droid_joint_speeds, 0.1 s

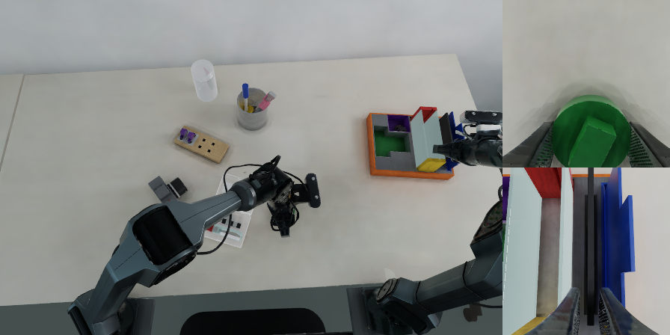R joints -41 105 -65 29 34 -54, 353 -529 101, 49 -4 -87, -12 -99 -2, 15. L joints -50 131 -90 -10 48 38, 240 -96 19, 1 -18 -98, -100 0 0, 53. Camera 10 -5 860, 39 -1 -92, -5 -100 -1

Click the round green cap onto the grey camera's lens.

[0.01, 0.00, 0.02, 0.02, -0.03, -0.01, 0.84, 0.02, -0.03, 0.01, -0.01, -0.03, 0.09, 0.87]
